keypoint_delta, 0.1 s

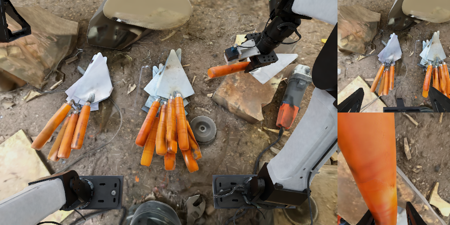R 253 551 332, -19 98 -7, -28 1 96, 43. L -277 244 211, 2 90 44, 100 -2 1, 95. Camera 667, 0 96 29, 100 0 0

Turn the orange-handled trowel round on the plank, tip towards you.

R499499505488500542512499459 L500500500
